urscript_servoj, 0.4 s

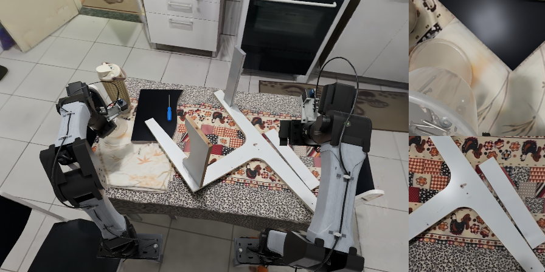R joints -12 78 99 -83 -6 -11, 282 -271 309, 48 1 -88, 2 -100 0, 92. L joints 22 107 88 -56 13 66, 393 353 119, 31 -11 -94, -69 -71 -14, 6. Camera -86 -3 891, 52 0 -86, 4 -100 2
servoj([-0.2044, 1.3548, 1.7262, -1.4478, -0.1049, -0.1931]) # right
rq_move(0) # right
servoj([0.3902, 1.8734, 1.5442, -0.9844, 0.2219, 1.1530]) # left
rq_move(238) # left

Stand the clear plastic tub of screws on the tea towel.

servoj([0.4486, 1.6626, 1.2214, -0.9446, 0.2335, 1.2169]) # left
rq_move(245) # left
